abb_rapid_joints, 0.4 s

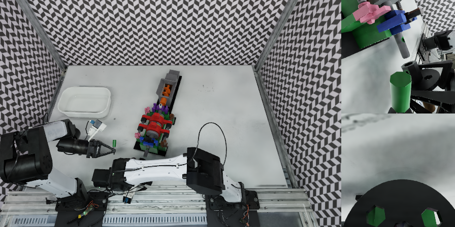R joints 85 121 97 -70 31 -78, 116 76 76, 49 -11 -86, 26 96 3, 94. L joints 13 92 40 -73 66 65, 176 188 107, -2 -95 -31, -45 -27 85, 5. Camera -119 -39 880, 52 -1 -85, -1 -100 1
T_ROB_R: MoveAbsJ [85.3,121.2,96.9,-69.7,30.7,-77.8], vmax, fine, tool0;
T_ROB_R: g_MoveTo 93.5;
T_ROB_L: MoveAbsJ [13.2,92.3,39.9,-73.4,66.5,64.9], vmax, fine, tool0;
T_ROB_L: g_MoveTo 4.9;

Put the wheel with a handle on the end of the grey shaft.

T_ROB_R: MoveAbsJ [85.3,121.7,97.2,-70.7,30.8,-77.4], vmax, fine, tool0;
T_ROB_R: g_MoveTo 52.7;
T_ROB_L: g_MoveTo 0.0;
